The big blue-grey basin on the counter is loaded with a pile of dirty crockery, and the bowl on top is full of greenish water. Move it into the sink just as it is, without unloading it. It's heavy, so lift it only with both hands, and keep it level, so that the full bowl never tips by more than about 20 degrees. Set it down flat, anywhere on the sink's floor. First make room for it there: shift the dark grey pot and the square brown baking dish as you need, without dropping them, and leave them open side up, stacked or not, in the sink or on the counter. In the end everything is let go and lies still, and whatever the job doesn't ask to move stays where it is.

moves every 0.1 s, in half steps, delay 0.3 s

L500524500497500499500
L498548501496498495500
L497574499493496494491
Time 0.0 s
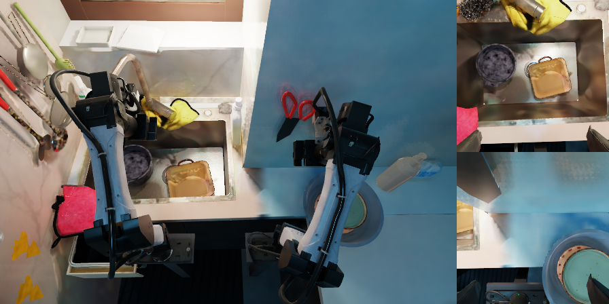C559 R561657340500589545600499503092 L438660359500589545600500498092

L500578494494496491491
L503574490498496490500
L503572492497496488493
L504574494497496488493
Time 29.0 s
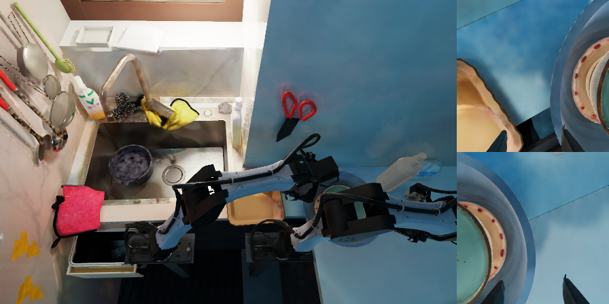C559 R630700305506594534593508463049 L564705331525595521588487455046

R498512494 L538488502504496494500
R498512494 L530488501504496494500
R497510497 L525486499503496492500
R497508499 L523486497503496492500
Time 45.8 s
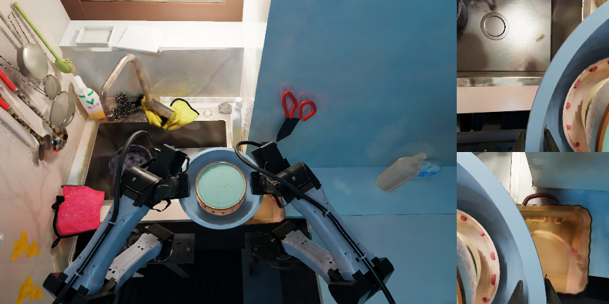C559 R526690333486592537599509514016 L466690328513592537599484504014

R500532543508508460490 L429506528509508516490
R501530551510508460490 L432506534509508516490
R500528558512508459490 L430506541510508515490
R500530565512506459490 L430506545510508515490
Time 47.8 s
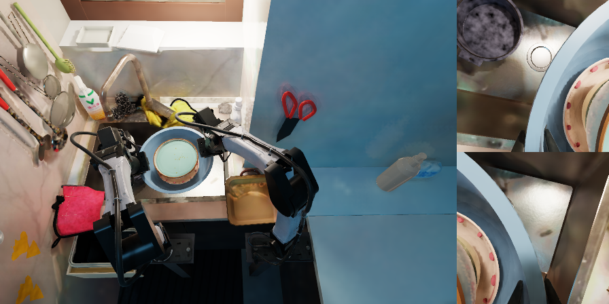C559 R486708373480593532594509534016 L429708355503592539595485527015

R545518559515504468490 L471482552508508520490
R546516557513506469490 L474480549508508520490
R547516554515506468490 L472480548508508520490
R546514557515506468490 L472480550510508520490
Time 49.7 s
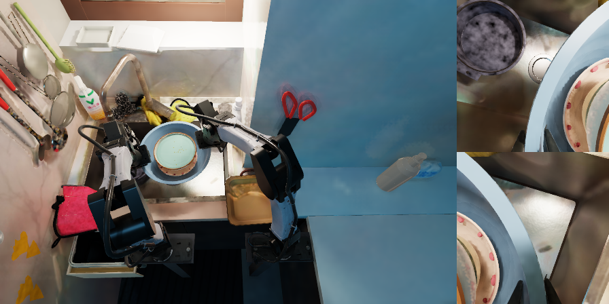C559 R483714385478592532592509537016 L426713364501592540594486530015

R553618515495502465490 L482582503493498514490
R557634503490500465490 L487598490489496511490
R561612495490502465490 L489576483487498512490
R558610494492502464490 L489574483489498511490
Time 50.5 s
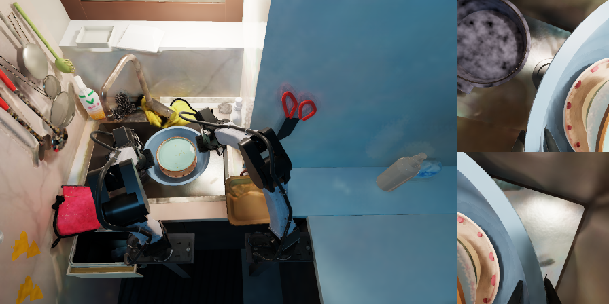C559 R481732391475592532592511538016 L424730370498592540594489531015

R555620493496500467490 L487594479493494509490
R559626487495500465490 L491598471488494509490
R560622483493500466490 L492596469488494509490
R558618483496500467490 L492590469489494511490
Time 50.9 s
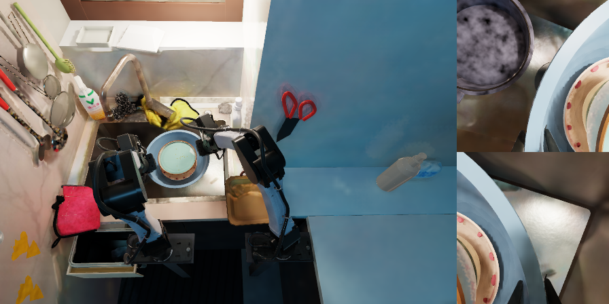C559 R480742393475591532591511540016 L424740371497591541594488532015

R558608488496500467490 L491582471491494510490
R558602488496500469490 L491576471491494510490
R555594487496500469490 L493568471491494510490
R554588489496500469490 L491560473493494509490
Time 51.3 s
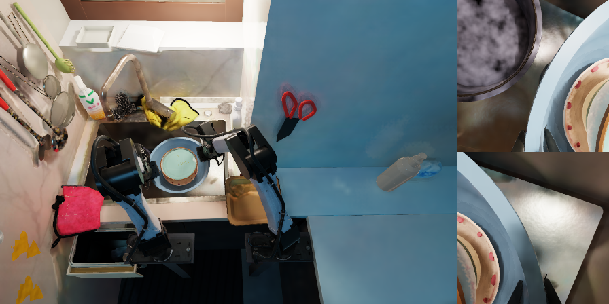C559 R480755393475592531591511541016 L424754370497592540593488534015

R551576477493500473490 L497542471491494506490
R551564471490500474490 L501528470493496503490
R548554470490500476490 L502514473494496502490
R548552468490500476490 L506512476496496500490
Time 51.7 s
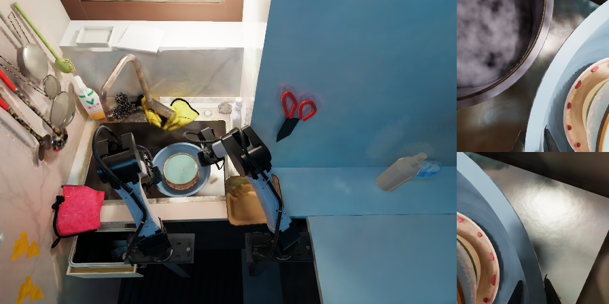C559 R481765392476592529590511541016 L425764369498592539593488535015

R548556464489502477490 L507512475495498498490
R548558459487502477490 L511512474496498495490
R550558458487502477490 L514512475495498493490
R551562454485502478490 L516514474496498491490
R551564450483502479490 L519514473496498489490
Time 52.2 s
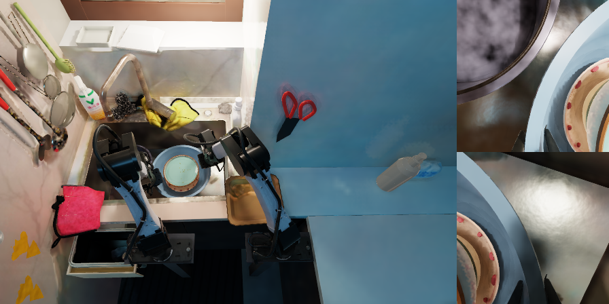C559 R481767391475593528590512542016 L425765367497593537593489536015

R551562450483502479490 L520512475496498489490
R550560452485502478490 L519510477498498490490
R549558457485504478490 L518510480498498490490
R549558457485504478490 L518510480498498490490
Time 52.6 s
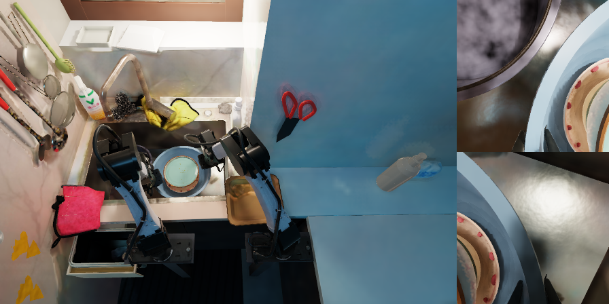C559 R481768390475593526590512542016 L425766367497593536593489536015

R550556458485504478490 L518510480498498490490
R550556458485504478490 L518510480498498490490
R550556458485504478490 L518508480498498490490
R549558457487504477490 L518508480498498490490
R550558458487504477490 L517508483498500490490
R550556458487504477490 L517508483498500490490
R550556458487504477490 L517508484498500490490
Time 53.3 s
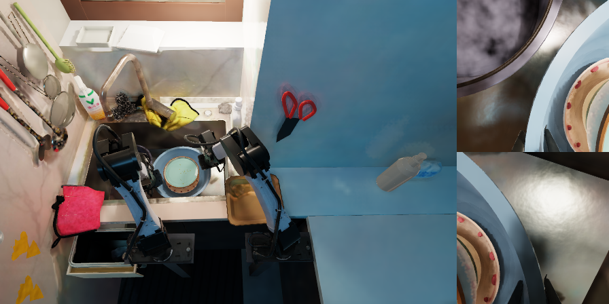C559 R481768390475593526590513542016 L425766366497593536593489536015

R550556458487504477490 L519508484498500490490
R551556460487504477490 L519508484498500490490
R550556458487504477490 L517508484498500490490
R547554462487504479490 L517508484498500490490
R547554462487504479490 L517508484496500491490
R548554464487504479490 L517508484496500491490
R547554462487504479490 L517508484498500490490
R547554462487504479490 L517508484498500490490
R547554462487504479490 L517508484496500491490
R547554462487504479490 L517508484496500491490
R547554462487504479490 L517508484498500490490
R547554462487504479490 L517508484498500490490
R545552463487504479490 L517508484496500491490
R545552463487504479490 L517508484496500491490
R545552463487504479490 L517508484498500490490
R532536477491504488527 L517508483498500490529
R517518489494504496527 L519510482496498489529
R506506498498504501520 L522512478495498487520
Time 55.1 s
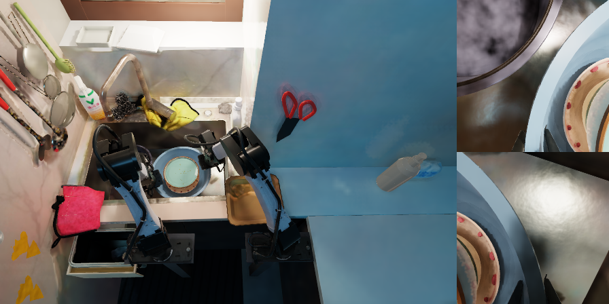C559 R481768390475593526590513542015 L425766366497593536592489536015

R484488513502504510500 L525514475493498483500
R483470507500504511500 L526500468493500483500
R485452500500504511500 L528484463491500482500
R484424493500504511500 L529456460493500483500
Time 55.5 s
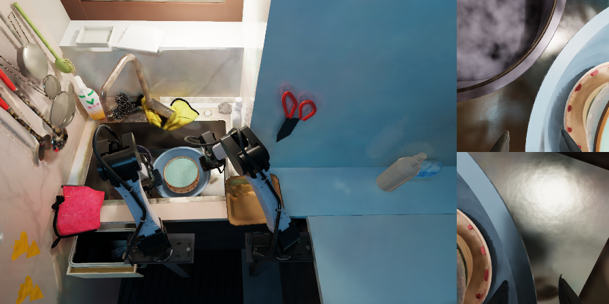C559 R483770389478594524590510542041 L424766367495593538592490537042

R483396490501504513500 L526432464496500484500
R477378492503504512500 L525420466499500486500
R472376490503504512500 L523418467499500486500
R468382485503504512500 L524418469499500486500
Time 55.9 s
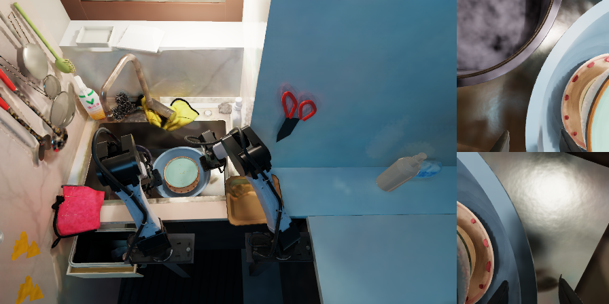C559 R484766387479595523590510542041 L425761364496594535592490537042

R467384483503504512500 L524418473499500486500
R471392488503506512500 L520422486501500487500
R472396494504506511500 L514424497506500487500
R472422505504506511500 L514452499504500488500
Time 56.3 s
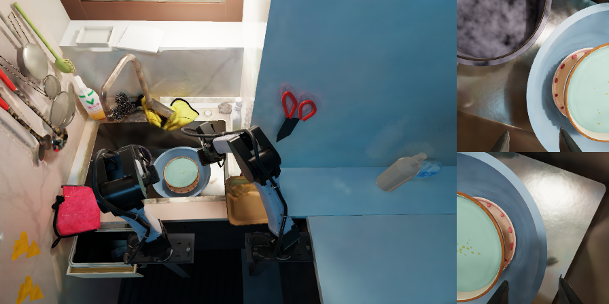C559 R482749385478595523590511542041 L426746360497595532592490538042

R471442514507506512500 L516480498503502486500
R475458514507506512500 L519498494500502485500
R478462511504506511500 L520502492499502486500
R478462511504504511500 L523502493499502486500
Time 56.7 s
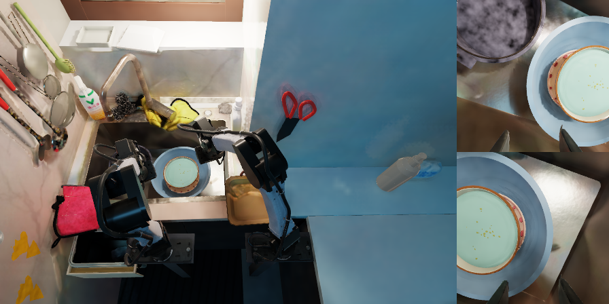C559 R481739382479595521590511542041 L425735359496594534592490538042

R478462511504504511500 L523502493498502484500
R477462513505504513500 L523502493498500484500
R477462513507504512500 L523502493500500485500
R477462511507504512500 L522502496500500485500
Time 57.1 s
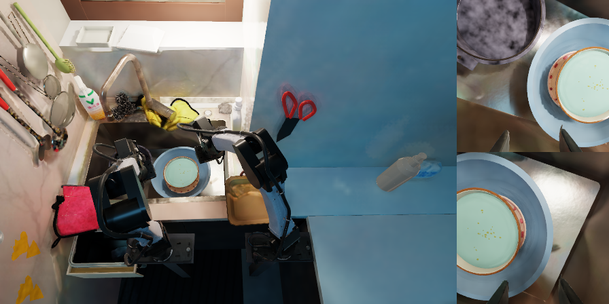C559 R481739382479595522590511541041 L425734359496594534592490538042

R477462511505504513500 L522502496500500485500
R477462513504504511500 L522502496500500485500
R477462513505504513500 L522502496500500485500
R477462513507504512500 L522502496500500485500
R477462513507504512500 L522502496500500485500
R477462513505504513500 L521502494500500485500
R477462513505504513500 L517502495499500487500
R477462511507504512500 L511502496499500492500
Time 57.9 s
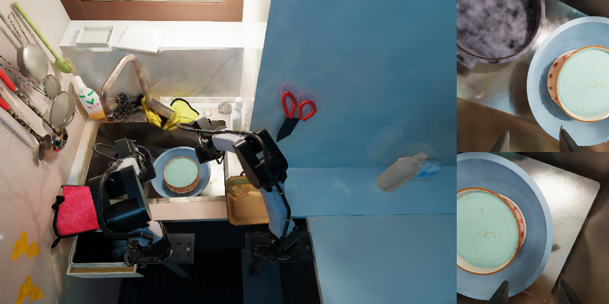C559 R481739382479595521590511541041 L425734359497594534592490537042

R477462513507504512500 L509500496500500494500
R477464511505504513500 L507500497
R477464511505504513500 L506502498
R477462511505504513500 L506502498
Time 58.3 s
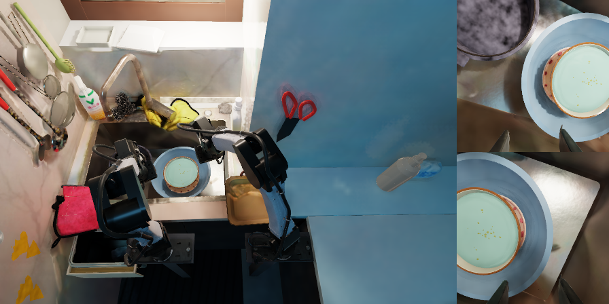C559 R481739382479595521590511541041 L427734359500594534592486537042

R477462511505504513500 L506502498
R477462511505504513500 L506502498
R477462511507504512500 L506502498
R477462511507504512500 L506502498
R478468511504504511500 L505502496
R481474507504502509500 L503502497
R481476507504502509500
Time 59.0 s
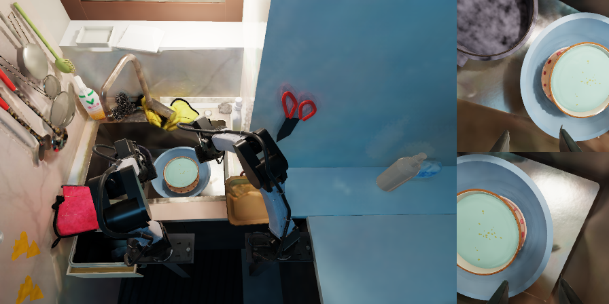C559 R481738382478595522591511541041 L427734359501594534592486537042

R482476509504502509500 L503502497
R482476509503502507500
R481476507504502509500
R482476509504502509500 L501502497
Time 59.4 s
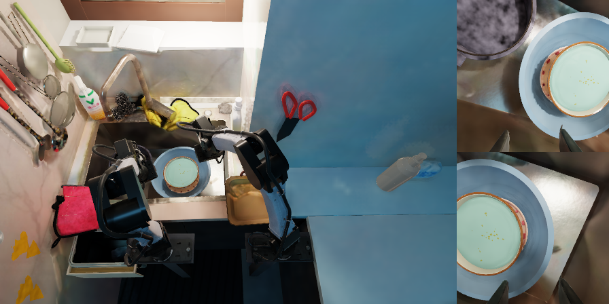C559 R481737382477595523591512541041 L428734359502594534592485537042

R483478507503502507500
R483478507503502507500
R483478507503502507500
R483478507503502507500
R483478507503502507500
R485478506503502507500
R490482506503502507500
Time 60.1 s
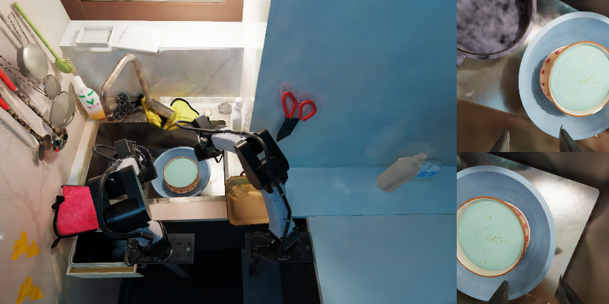C559 R480736383477594524591512540041 L428734359502594534592484537042

done
